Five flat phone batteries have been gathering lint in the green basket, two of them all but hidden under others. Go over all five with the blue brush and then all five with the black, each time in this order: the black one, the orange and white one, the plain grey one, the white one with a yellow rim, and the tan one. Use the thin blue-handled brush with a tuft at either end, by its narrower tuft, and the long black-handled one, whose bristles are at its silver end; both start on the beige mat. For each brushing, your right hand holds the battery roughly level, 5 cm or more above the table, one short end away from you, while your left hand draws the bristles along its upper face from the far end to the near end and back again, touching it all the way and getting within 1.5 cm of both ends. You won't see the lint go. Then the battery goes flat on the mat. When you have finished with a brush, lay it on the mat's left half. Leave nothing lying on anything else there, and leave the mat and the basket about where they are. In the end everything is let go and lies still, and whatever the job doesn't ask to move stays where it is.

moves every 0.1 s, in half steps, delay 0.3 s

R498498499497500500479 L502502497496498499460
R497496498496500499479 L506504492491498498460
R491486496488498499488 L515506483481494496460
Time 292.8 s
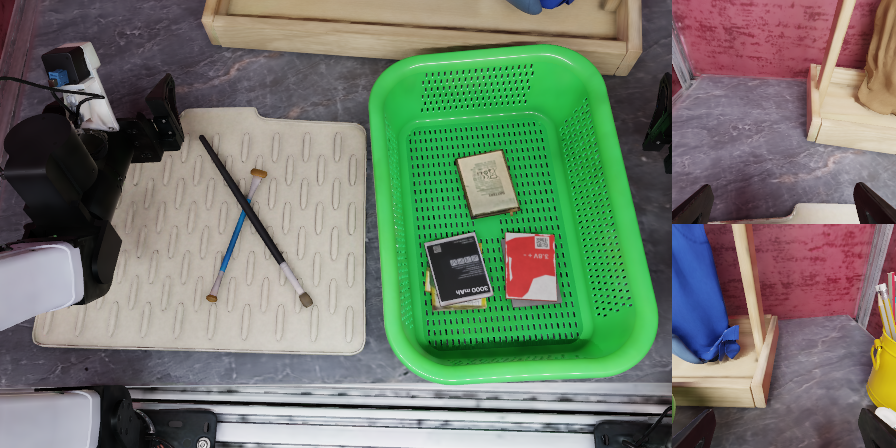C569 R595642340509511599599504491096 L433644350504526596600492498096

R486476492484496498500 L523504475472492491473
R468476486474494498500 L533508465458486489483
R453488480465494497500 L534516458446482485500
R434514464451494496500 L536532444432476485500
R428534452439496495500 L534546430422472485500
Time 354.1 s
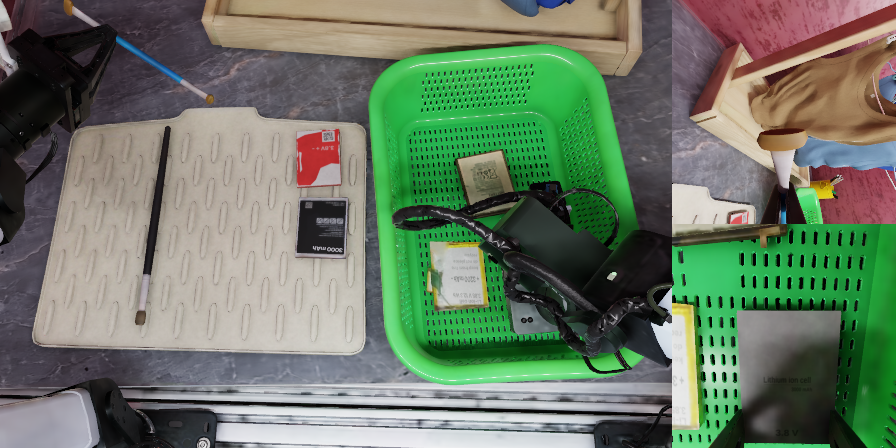C569 R550668289500597524600497508055 L436624351552520583541409497005

R408388510498504496490
R395430512496504492490
R381456517498504493490
R370482521501502496490 L512500497500504500495
R365494525 L526500492500508500495
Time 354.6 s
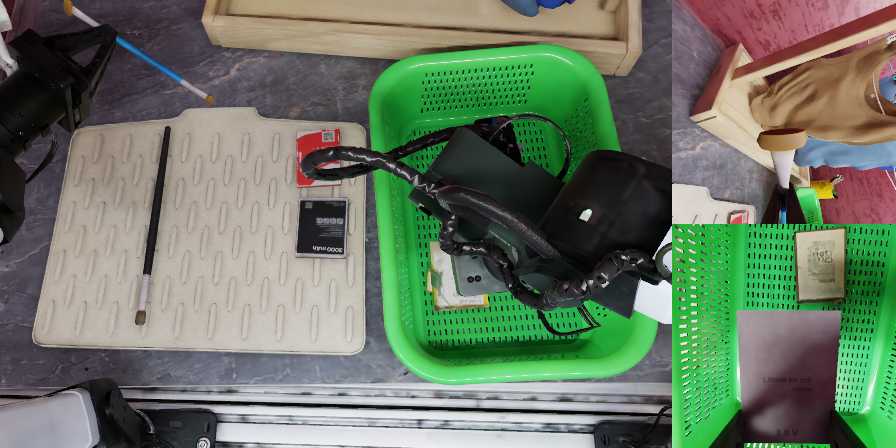C569 R530643294496596526599501513055 L436624351552520583541409497005

R379498526504502501490 L562500476500518500495
R391496524506504502490 L596502464500526500495
R424490519506504502490 L628502450500536500495
R451486513506504502490 L640504444498538499495
R481484509504504501490 L627508449498536499495
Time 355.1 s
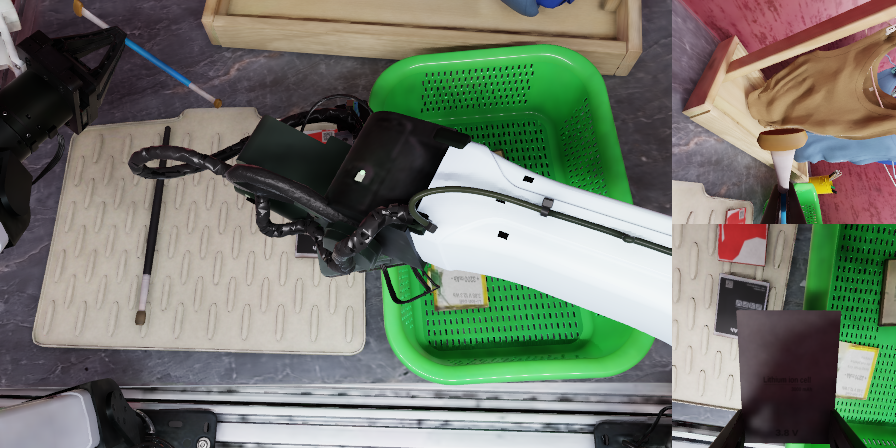C569 R502643298498597524599498516055 L441624349556520581541409494005

R495482506504504501490 L609512456496532499495
R501482506504504501490 L573518472496522499495
R498482506506504502490 L551520481497514498495
R497482508506504502490 L530526490498508499495
R495482506506504502490 L517526497
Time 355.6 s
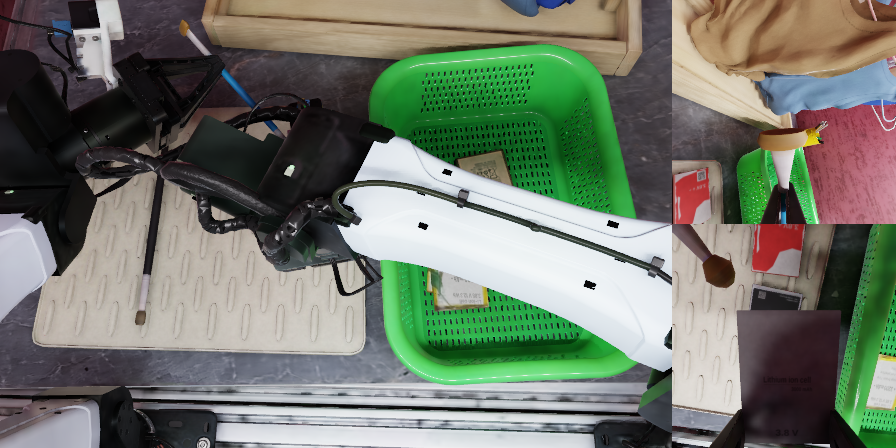C569 R494644299498597523599498516055 L468624339575519564538409483005

R495486506505504504490 L509522504
R498494503 L506518505
L506512505
L505508504
L505508504
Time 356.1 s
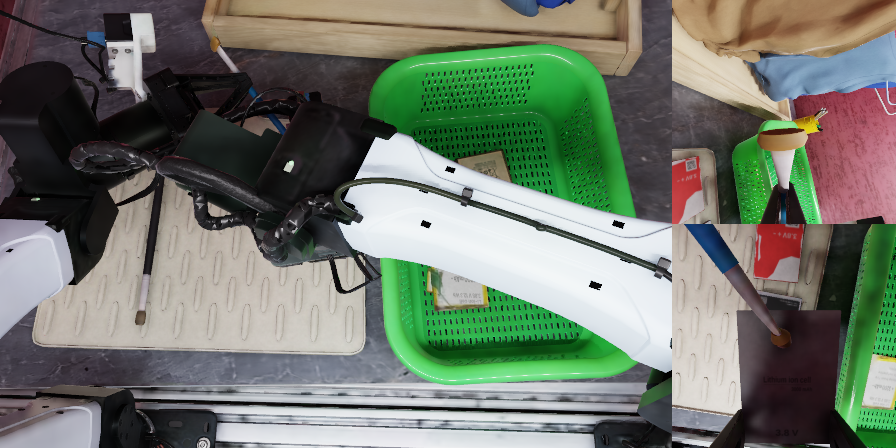C569 R493642300498597525599498515055 L473628337578520560537409481005

L505510504
L505510504
L503510502
L502506501
L500504500
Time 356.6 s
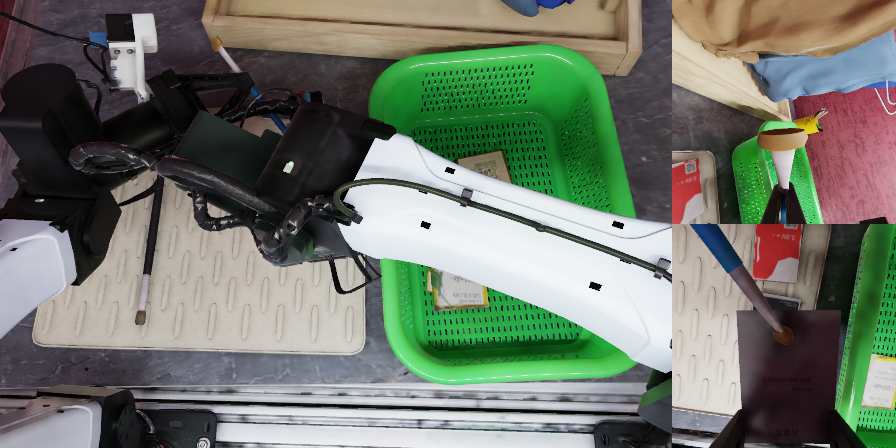C569 R493642300498597526599498514055 L473628337578519560537409480005

L500504500
L500504500
L500504500
hold
L502508491
L503512482
L508510466
R498496503 L510504453
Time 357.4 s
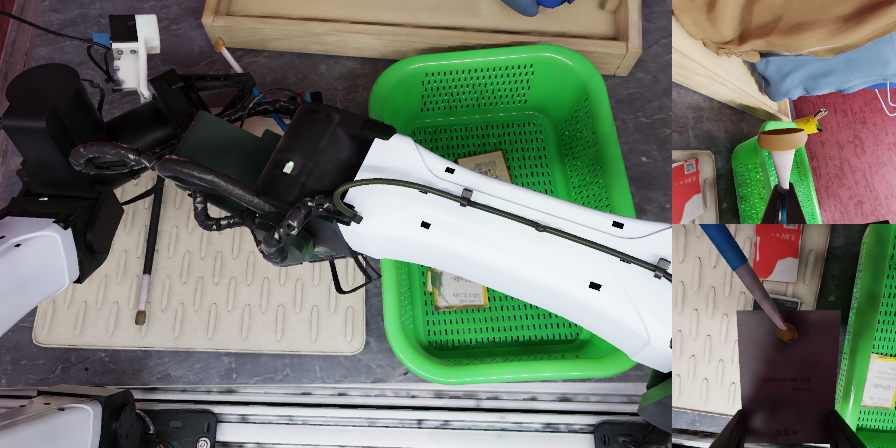C569 R493642300498597526599498514055 L473628337578519560537409481005

R497494508 L514498443
R497492508 L513498442
R498494506 L510498450
R500494503 L506500458
R502494501 L504500468
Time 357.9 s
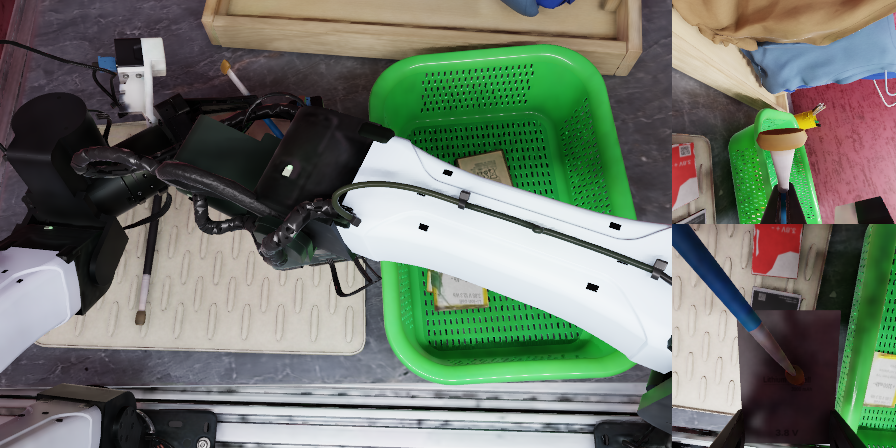C569 R493643300498597525599498514055 L476629330578518559536409480005

R501494498 L501502476
R501496498 L500502483
R501496498 L499502487
R501496498 L499502492
R501496498 L498502493
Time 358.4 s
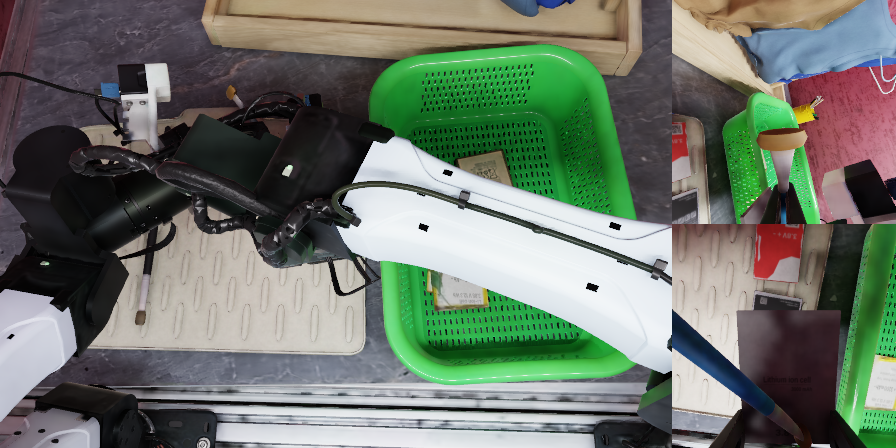C569 R493643300498597526599498514055 L477629323578518559536409480005

R501496498 L499502494
R501496498 L499502494
R501496498 L499502494
L498504496
L500504497
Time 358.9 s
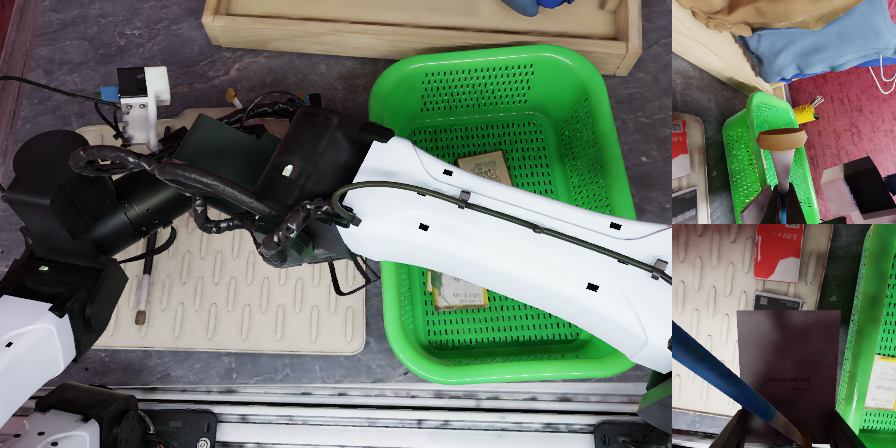C569 R493643300498597526599498514055 L477628322578519560537409480005

L500504497
L500504497
hold
hold
hold
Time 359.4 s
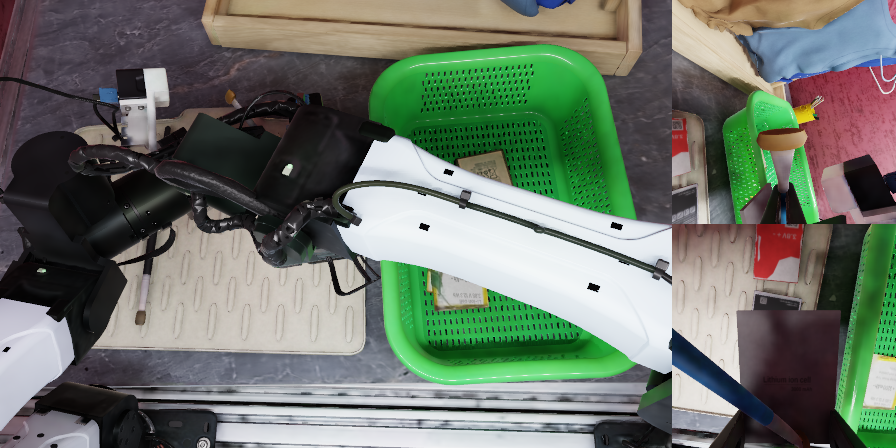C569 R493642300498597526599498514055 L477628321578519560537409481005

L498504509
L499506519
L494504538
L493502554
R496498502 L485498571
R496498502 L481494580506494505495
L479492586509494504495
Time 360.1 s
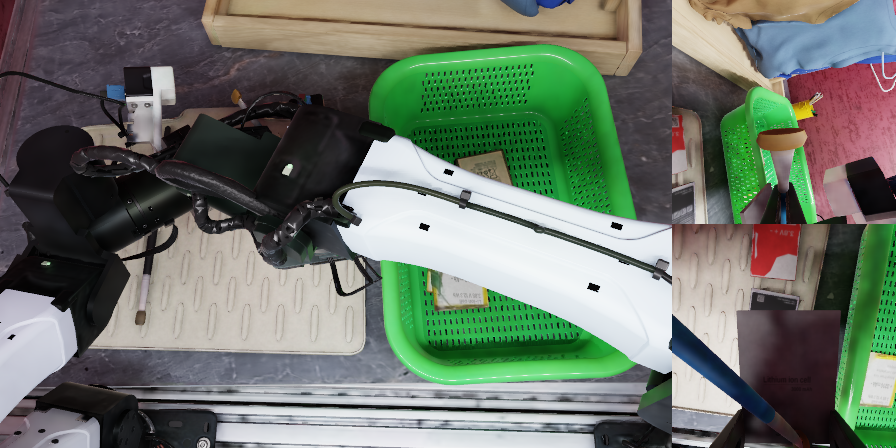C569 R494642300499597525599497514055 L478629323580520556535408483005

L479490586511494505495
L479488589514494505495
L478486591514494505495
L455476578514486505495
L431466566514478505495
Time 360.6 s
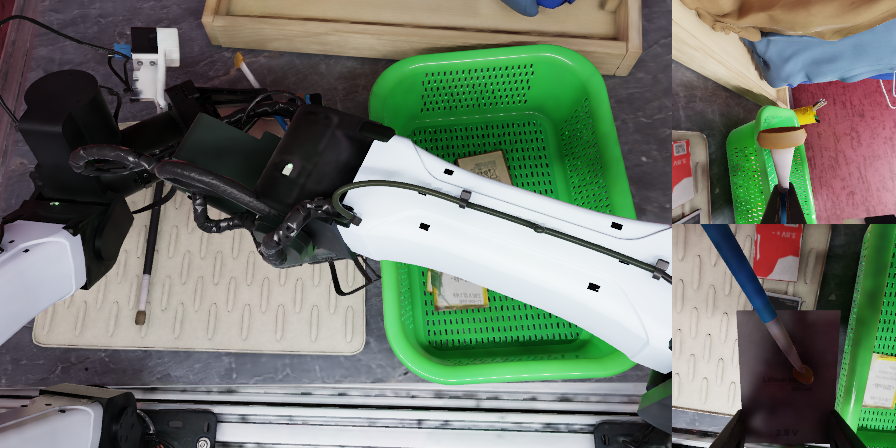C569 R493642300498597525599498514055 L477631335581521555534407486005

R492504494503498500490 L398462554512468504495
R484510488 L380456551512464501495
R462528474501494498490 L367448546512462501495
R439544458500492497490 L366444540514462501495
R414570442499490494490 L385444535516468502495
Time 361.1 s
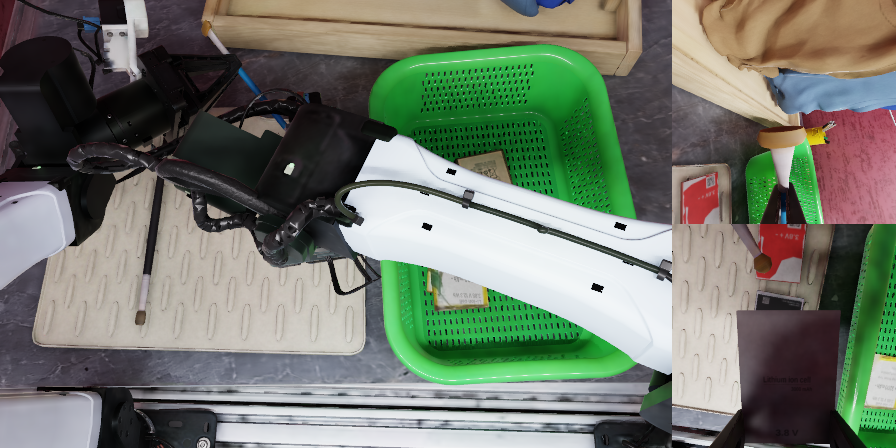C569 R493642300497597526599499515055 L466632346573524564538408490005

R400600434499490492490 L401448529516472502495
R406622436498492489490 L429450525513480502495
R415626440498494489490 L448452524513486502495
R440616461500500490490 L469452519513492502495
R458608479500504493490 L480454517513494502495
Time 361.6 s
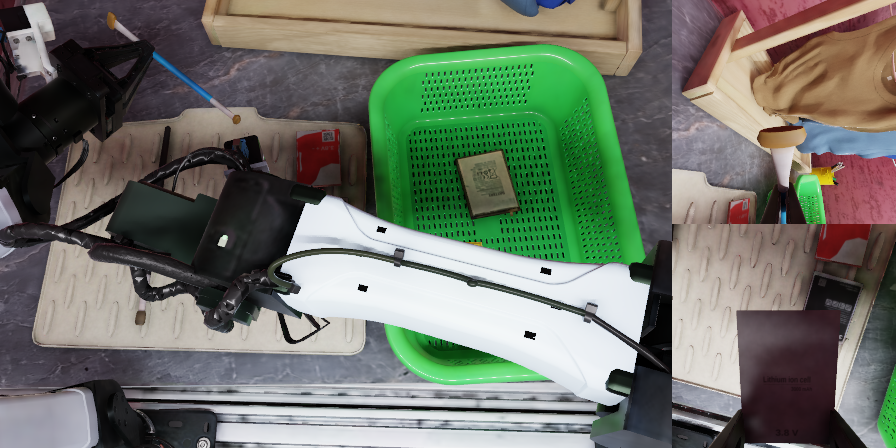C569 R477646290491596527597502524055 L443631351557524579540408500005

R483594493500506493490 L484458515513496502495
R494584498502506494490 L487456515513496502495
R503576502502506491490 L487456515515496503495
R512576501501504488490 L485456517515496503495
R513570502499504487490 L488460513513498502495
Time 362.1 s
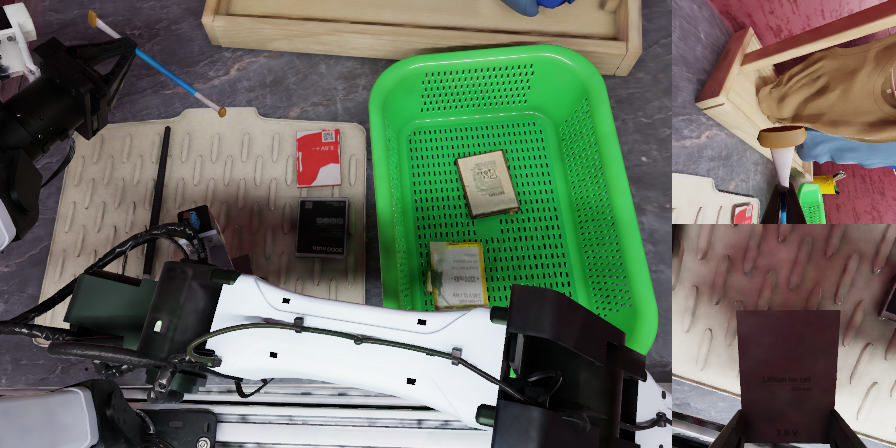C569 R465660282490596526596502528055 L439630352554524581540408501005

R517570500499504484490 L491468508512498501495
R519566501499504484490 L496480505507500500495
R520564500499504484490 L502490501
R520562500499504484490 L502496501
R522560501499504484490
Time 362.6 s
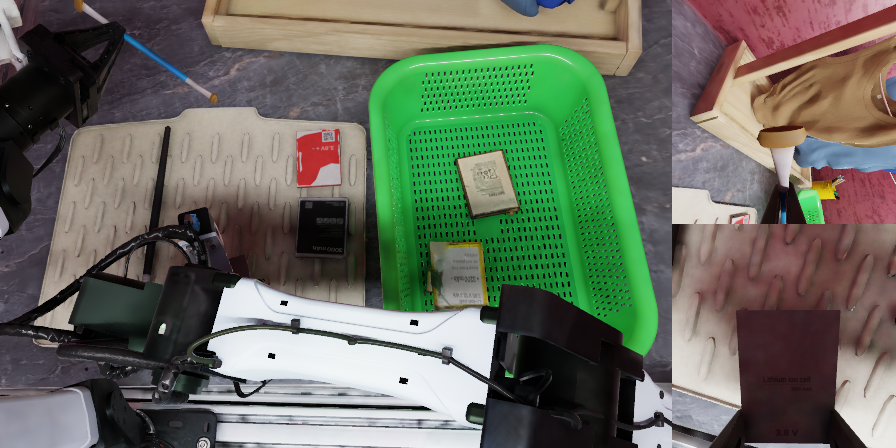C569 R464663282488596527596504527055 L437625354552521583541409497005

R523562499499504484490
R521556498498504486490
R516536499498502489490
R504510501
hold
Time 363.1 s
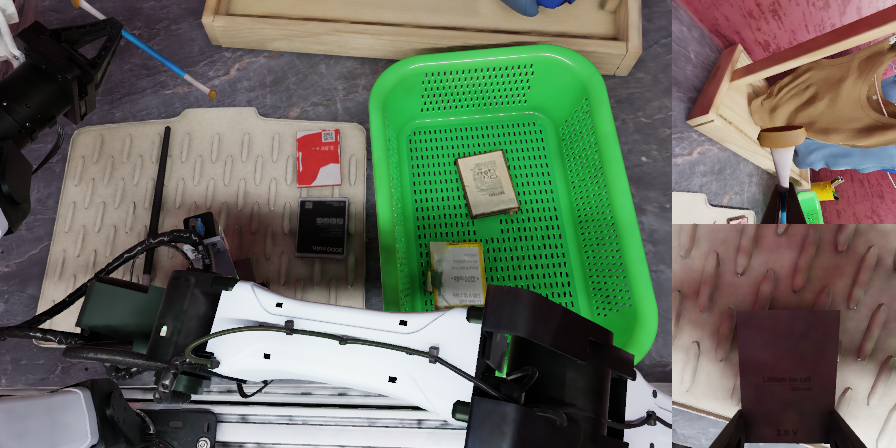C569 R465668282492596527596501526055 L437624354552520583541409496005

hold
R500498500500500500530
R500498500500500500530
R494500498499500502520
R479502495496500509500
